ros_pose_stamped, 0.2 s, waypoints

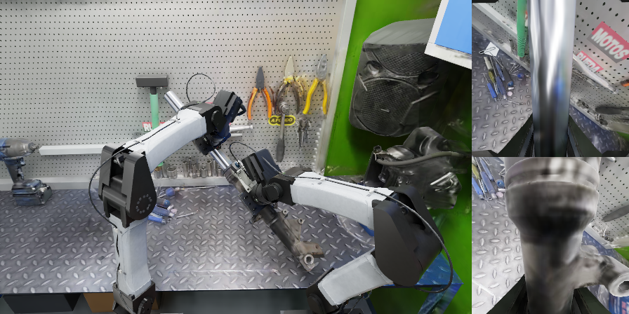R 286 -67 174, 71 19 -68, 53 -78 34, 47. L 416 70 293, 75 25 -61, 53 -78 34, 36. Camera -372 -10 715, 85 -1 -52, -2 -100 -1
right_pose: {position: {x: 0.2857, y: -0.0671, z: 0.1743}, orientation: {x: 0.854, y: 0.332, z: 0.398, w: 0.044}}
right_gripper: {position: 0.0472}
left_pose: {position: {x: 0.4160, y: 0.0704, z: 0.2929}, orientation: {x: 0.834, y: 0.333, z: 0.440, w: 0.027}}
left_gripper: {position: 0.0361}

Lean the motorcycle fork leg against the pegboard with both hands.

right_pose: {position: {x: 0.3151, y: -0.0524, z: 0.2309}, orientation: {x: 0.820, y: 0.276, z: 0.495, w: 0.079}}
right_gripper: {position: 0.0024}
left_pose: {position: {x: 0.4260, y: 0.0686, z: 0.3818}, orientation: {x: 0.802, y: 0.271, z: 0.529, w: 0.056}}
left_gripper: {position: 0.0000}
